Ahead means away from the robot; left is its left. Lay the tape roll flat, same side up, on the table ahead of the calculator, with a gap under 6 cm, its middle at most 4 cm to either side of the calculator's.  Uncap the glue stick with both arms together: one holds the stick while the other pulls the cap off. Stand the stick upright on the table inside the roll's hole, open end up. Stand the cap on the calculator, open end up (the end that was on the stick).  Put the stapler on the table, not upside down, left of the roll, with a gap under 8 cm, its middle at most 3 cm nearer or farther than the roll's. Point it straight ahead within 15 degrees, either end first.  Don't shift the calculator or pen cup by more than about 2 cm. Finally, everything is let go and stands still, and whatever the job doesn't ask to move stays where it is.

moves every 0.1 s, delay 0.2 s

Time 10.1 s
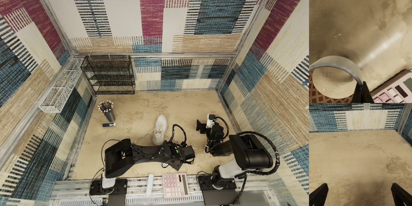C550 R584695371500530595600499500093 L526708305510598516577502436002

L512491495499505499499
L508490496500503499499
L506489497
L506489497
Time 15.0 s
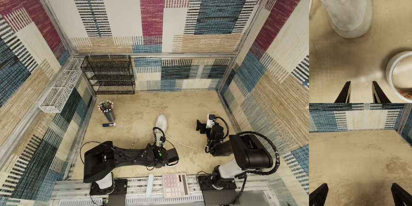C550 R584695371500530595600499500093 L499706317496588548597515480032

L459487529517473497500
L458488528517474498500
L458488527517474499500
L457488527517474499500
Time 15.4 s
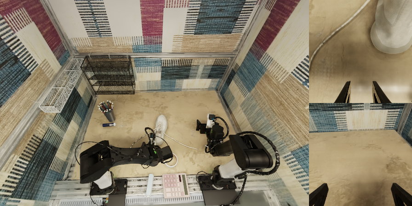C550 R584695371500530595600499500093 L487706324483581557599516506032

L457487527516474499500
L456488527516474500500
L456489526515474501500
L457491526514475502500
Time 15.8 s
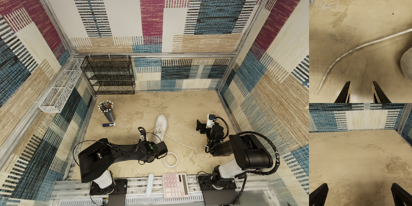C550 R584695371500530595600499500093 L476705331470574560595514530032

L457494525513475503500
L457495525512475503500
L459494526512475503505
L461492527512475502505
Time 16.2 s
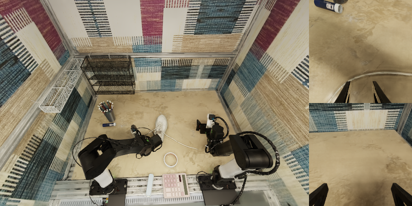C550 R584695371500530595600499500093 L462705340452567557581509557032

L464491529512475501500
L465490530512475500500
L465490530511475501500
L465491529510476501500
